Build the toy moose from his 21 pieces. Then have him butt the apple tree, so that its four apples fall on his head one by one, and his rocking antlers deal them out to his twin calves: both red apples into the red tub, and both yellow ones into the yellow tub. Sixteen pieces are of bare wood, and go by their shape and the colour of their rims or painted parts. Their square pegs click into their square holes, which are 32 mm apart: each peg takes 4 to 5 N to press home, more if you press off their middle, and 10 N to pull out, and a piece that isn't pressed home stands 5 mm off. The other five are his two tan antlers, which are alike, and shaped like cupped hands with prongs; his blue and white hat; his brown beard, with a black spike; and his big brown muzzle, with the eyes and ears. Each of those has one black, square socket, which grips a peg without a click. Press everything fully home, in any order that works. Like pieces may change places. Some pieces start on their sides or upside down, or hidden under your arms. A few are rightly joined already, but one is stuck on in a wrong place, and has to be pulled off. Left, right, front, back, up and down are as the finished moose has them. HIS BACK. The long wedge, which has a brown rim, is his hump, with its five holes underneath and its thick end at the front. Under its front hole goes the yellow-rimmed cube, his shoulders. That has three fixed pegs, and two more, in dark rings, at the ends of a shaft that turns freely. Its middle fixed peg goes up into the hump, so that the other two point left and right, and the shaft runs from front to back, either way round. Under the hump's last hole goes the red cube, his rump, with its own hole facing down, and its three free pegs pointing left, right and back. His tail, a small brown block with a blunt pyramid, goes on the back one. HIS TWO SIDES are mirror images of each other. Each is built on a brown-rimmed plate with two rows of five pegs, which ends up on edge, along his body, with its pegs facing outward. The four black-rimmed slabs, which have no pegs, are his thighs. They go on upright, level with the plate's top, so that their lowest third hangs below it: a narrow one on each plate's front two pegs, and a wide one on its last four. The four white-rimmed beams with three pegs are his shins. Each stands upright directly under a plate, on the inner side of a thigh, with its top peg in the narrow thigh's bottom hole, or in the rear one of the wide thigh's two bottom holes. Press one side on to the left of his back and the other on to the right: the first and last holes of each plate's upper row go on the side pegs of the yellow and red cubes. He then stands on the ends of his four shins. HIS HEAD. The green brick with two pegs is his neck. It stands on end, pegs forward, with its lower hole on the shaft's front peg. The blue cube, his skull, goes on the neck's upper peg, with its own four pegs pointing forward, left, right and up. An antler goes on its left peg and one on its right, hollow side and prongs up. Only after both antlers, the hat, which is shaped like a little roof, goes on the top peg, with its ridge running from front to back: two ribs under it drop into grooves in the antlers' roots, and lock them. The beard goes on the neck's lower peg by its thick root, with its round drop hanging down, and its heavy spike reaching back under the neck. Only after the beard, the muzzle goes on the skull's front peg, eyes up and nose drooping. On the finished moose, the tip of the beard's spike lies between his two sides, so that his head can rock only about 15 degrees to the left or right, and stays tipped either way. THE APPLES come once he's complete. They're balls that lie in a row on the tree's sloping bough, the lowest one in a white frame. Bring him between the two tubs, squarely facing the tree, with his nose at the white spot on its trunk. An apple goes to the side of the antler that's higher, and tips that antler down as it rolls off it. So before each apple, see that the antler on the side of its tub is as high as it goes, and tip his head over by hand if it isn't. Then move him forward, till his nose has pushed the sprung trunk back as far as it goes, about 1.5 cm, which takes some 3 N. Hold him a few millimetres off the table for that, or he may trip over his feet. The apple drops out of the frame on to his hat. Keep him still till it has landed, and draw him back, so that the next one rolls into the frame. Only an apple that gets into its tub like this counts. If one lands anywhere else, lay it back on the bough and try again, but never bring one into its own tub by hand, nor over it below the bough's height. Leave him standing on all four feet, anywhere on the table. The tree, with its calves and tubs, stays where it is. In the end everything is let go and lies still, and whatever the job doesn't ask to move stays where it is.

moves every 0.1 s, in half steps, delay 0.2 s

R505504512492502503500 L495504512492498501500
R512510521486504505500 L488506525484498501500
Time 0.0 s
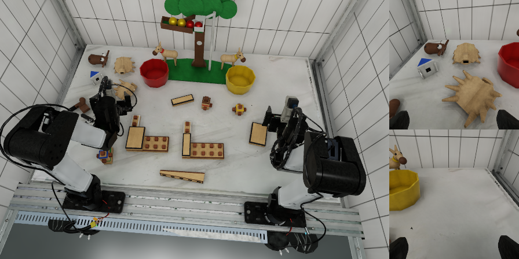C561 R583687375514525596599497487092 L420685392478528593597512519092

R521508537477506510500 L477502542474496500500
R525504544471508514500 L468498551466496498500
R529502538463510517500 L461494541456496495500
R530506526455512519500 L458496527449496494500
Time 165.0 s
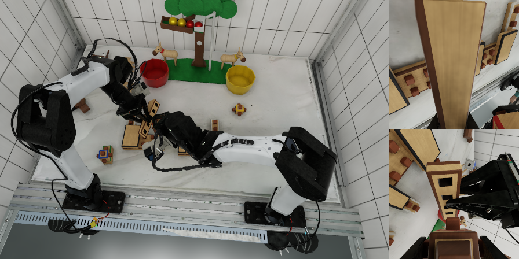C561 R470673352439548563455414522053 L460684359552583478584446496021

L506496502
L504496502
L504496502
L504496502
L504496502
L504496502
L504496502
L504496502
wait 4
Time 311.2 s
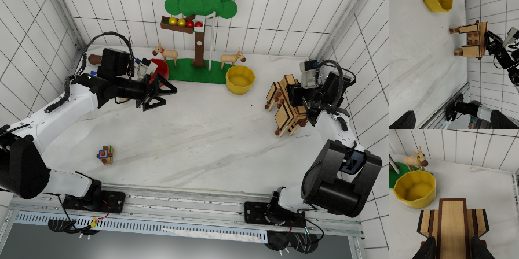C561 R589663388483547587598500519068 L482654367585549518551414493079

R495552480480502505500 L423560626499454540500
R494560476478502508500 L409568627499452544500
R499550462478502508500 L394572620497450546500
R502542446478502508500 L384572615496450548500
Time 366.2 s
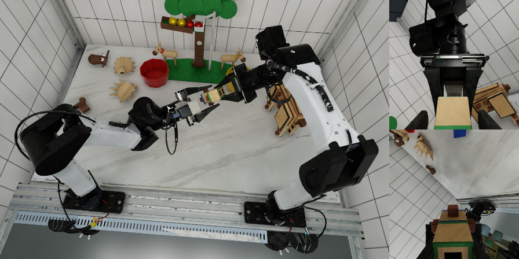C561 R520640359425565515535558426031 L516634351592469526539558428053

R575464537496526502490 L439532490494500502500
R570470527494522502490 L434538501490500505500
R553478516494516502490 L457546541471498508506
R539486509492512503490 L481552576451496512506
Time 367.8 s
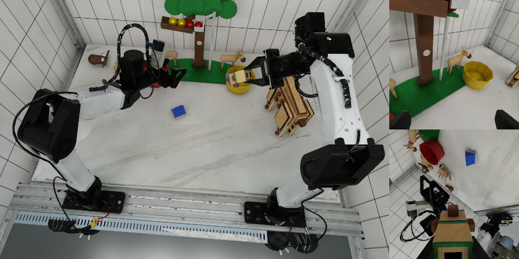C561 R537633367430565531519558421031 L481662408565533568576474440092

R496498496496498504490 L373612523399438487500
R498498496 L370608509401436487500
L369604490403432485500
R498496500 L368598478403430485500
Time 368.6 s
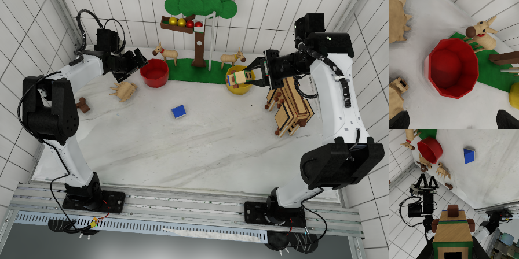C561 R536633367429564529519557420031 L436682418529580552577448537092

R498496500 L425588433433446489500
R498496500 L446570442445458490500
R498496500 L473550456461474493500
L486534471473484494500
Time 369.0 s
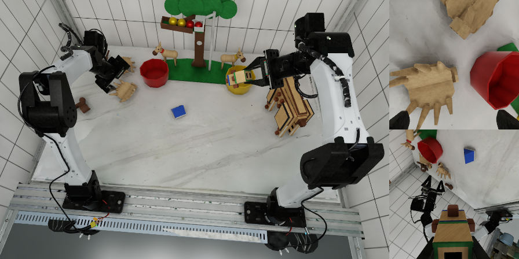C561 R536633367429564529519557420031 L424691411522590537562458566092

R498496500 L494528478480490497500
R498496500 L497526482482494497500
L497526482484494497500
L497528482484496497500
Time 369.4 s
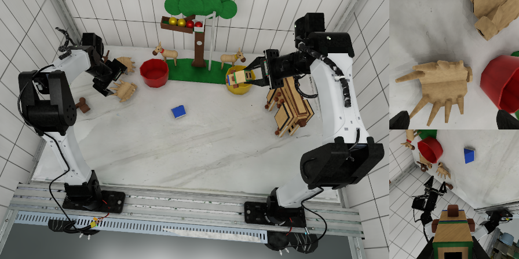C561 R536633367429564529519557420031 L423692410522591534559460570092

L497530482484496497500
L497530482484496497500
L497530482484496497500
L499530482484496497500
L497530482484496497500
L497524484486496499500
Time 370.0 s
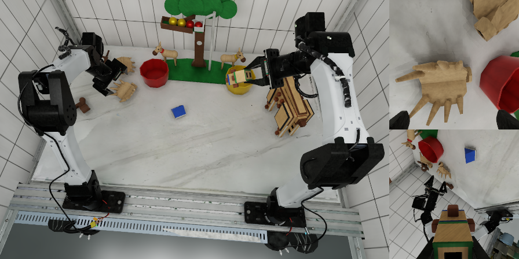C561 R536633367429564529519557420031 L423692410522592533558460571092

L497516486488498499500
L497514488490498499500
L497514488490498499500
L497516488490498499500
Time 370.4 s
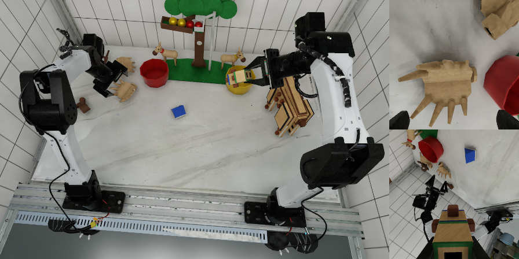C561 R536633367429564529519557420031 L423693409522592531558462572092

L497516488490498499500
L497516490490498499500
L497516490490498499500
L497514490492498499500
L499510490494498498500
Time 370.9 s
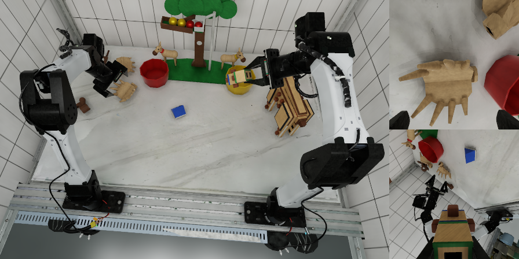C561 R536633367429564529519557420031 L423694409522593530558463573092

L499510492494498498500
L499510492494498498500
L499510492494498498500
L499510492494498498500
L499510492494498498500
L499508492
L500508494
L500504498
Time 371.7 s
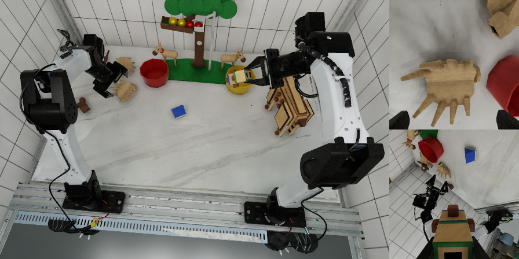C561 R536633367429564529519557420031 L423695408522593528557464574092

hold
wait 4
L504520506
L509540511
L509538511
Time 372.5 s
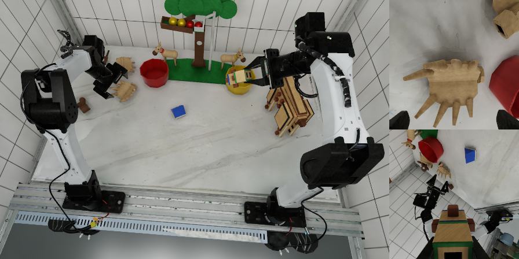C561 R536633367429564529519557420031 L423696408522594527557465574092

L513542511
L517540509
L515534507
L516538503
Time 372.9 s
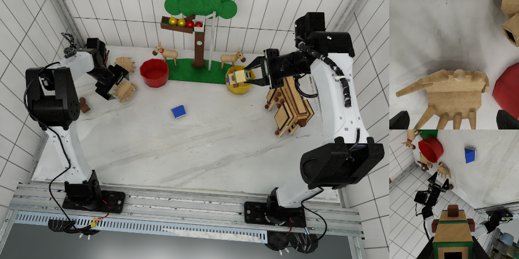C561 R536633367429564529519557420031 L422701410522594528556465575092

L516536501
L516532501
L514532499
L514530499
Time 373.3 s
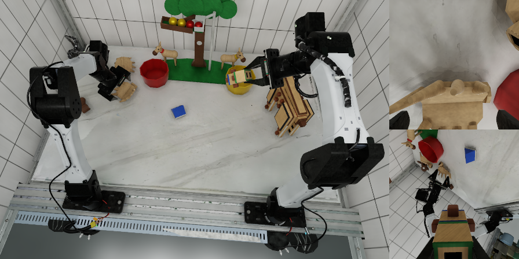C561 R536633367429564529519557420031 L423705412522593528556464575092

L514530497
L514528495
L512524493
L510520493
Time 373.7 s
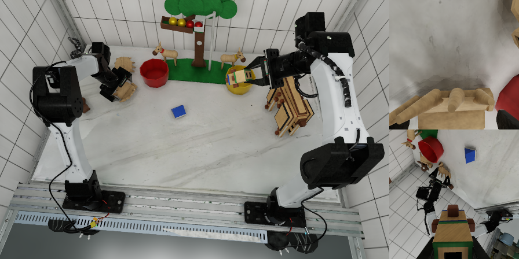C561 R536633367429564529519557420031 L424707412522593529555464575092

L509516491
L509516491
L505512492
L503508492
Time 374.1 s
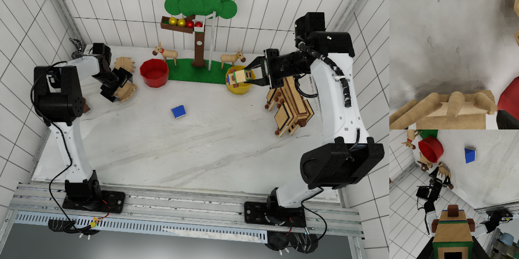C561 R536633367429564529519557420031 L424708413522593529555464575092

L503508492
L505510492
L507510491
L507510491
L505510492
L505510492
L503508492
L503508492
L503508492
L503510492
L503508492
L503508492
L503508492
L503510492
L503508492
L504506494
L504504496
L504504496
L504504496
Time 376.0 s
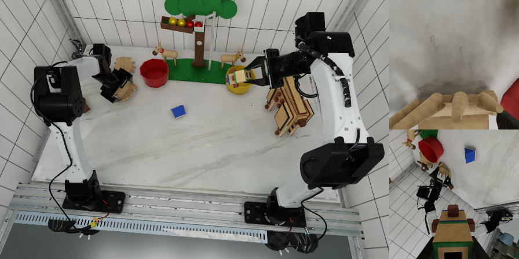C561 R536633367429564529519557420031 L424709412522594528556465575092

L504504496
L504504496
L504502498
L504502498
L504502498
hold
hold
L504502498
L504502498
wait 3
L502502498500500500460
L502502498500500500460
L502498502502500500460
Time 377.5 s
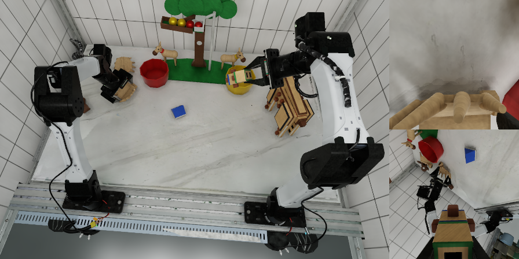C561 R536633367429564529519557420031 L424709411521594528556465575075

L500496502502500500460
L500496502502500500460
L500496502
L500496502
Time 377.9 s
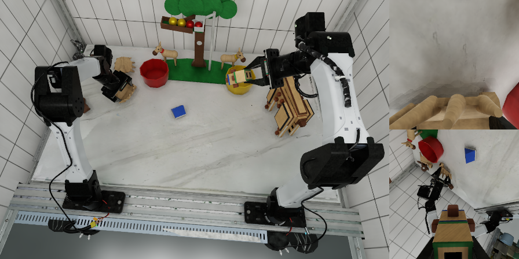C561 R536633367429564529519557420031 L424709411521594527556465575075

L500496502
L500496502
L500496502
L500496502
L500496502
L500496502
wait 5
R490512503510490493490 L500474502
R478524504519482487490 L500450502
R464542507532470478490 L511428491498502498490
R452558507544462469490 L521408482496504494490
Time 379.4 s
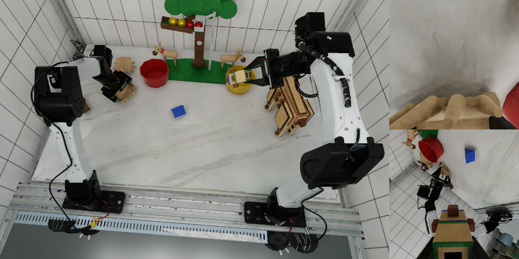C561 R534634367429564528524560424031 L425709410522594526556466576075

R449558510558458464490 L549412452489512487490
R449550510567456463490 L571430423480518479490
R449542512576456464490 L590450389470522472490
R449540514578454464490 L597462367461524467490
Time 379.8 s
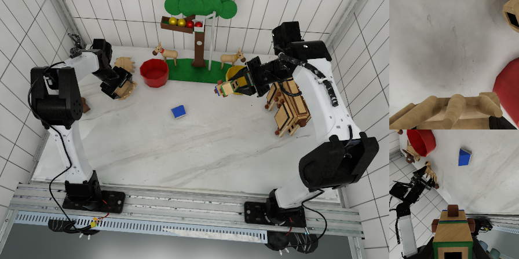C561 R526645365432569523546566441031 L429699407525594523558466574075

R447540514580454466490 L593464353457524465490
R447538514582454466490 L587456351457522463490
R446536508582456468490 L583446352457520463490
R444530506584456470490 L579438350455518463490
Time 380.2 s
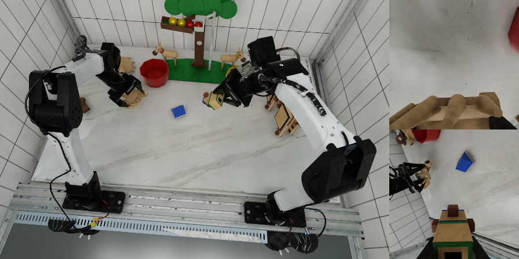C561 R516655363436572526568569477031 L444696388539592503563471572075

R444524502586456474490 L575434348453516463490
R446520500586456474490 L569430345451516463490
R447514494588458475490 L558430355453512467490
R447510492589460479490 L550430366456510469490
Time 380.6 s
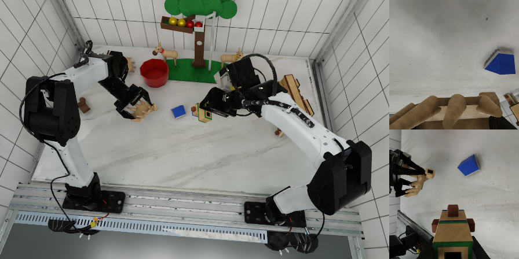C561 R506665358438572532578560519031 L456689367552584482566474570075

R453504485587462482490 L538438395462504475490
R457500485585466484490 L528446416466502478490
R459490493577472488490 L518458445475500486490
R464484501572478493490 L509468463481498489490
